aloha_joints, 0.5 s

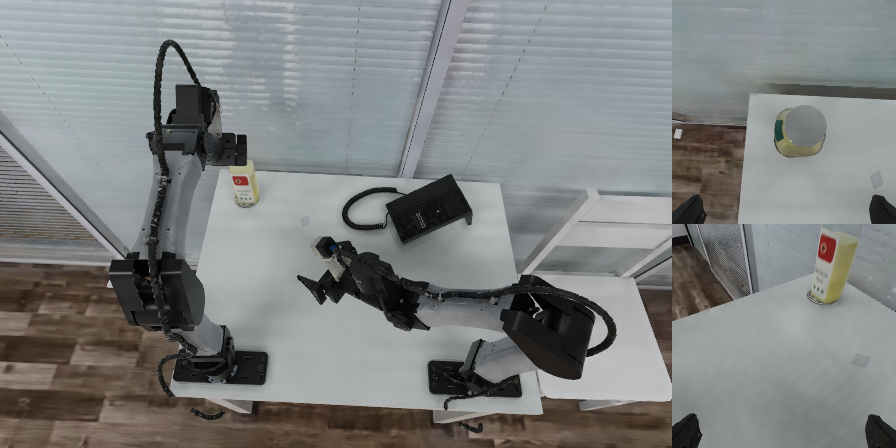R joints 63 84 33 28 6 2, 204 82 131, 51 77 -39, 83 -55 1, 93. L joints 3 89 91 -55 1 0, 404 301 251, 60 3 -80, 5 -100 0, 93. Camera -168 43 952, 50 0 -87, 4 -100 2
[0.056, 1.559, 1.589, -0.962, 0.010, 0.005, 0.99, 1.096, 1.458, 0.576, 0.482, 0.111, 0.039, 1.00]

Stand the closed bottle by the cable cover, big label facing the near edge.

[0.061, 1.426, 1.483, -0.953, 0.009, 0.028, 1.00, 1.096, 1.458, 0.576, 0.482, 0.111, 0.039, 1.00]
